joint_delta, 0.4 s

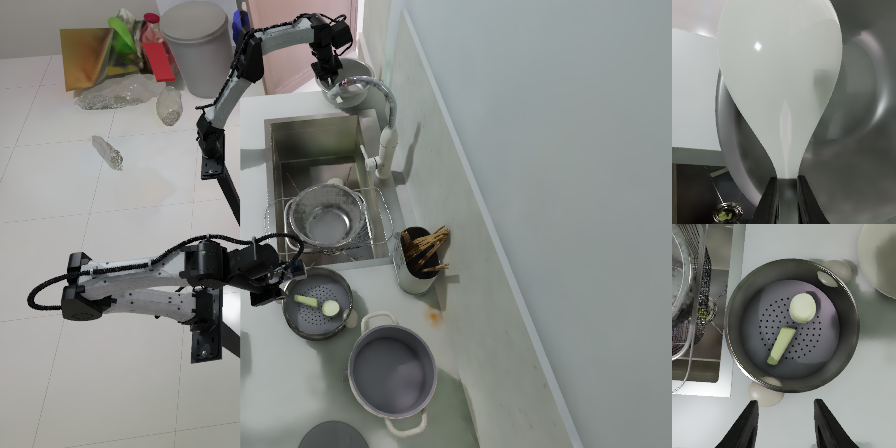R joints 3 54 49 -55 0 -1, 236 -299 392, 50 2 -86, 6 -100 1, 40. L joints 22 136 132 -75 -5 -81, 462 511 337, 14 15 -98, 96 21 17, 14. Camera 324 -612 1245, 7 49 -87, 99 -14 0

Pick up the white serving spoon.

R633435454565518340499 L488331340528528535486
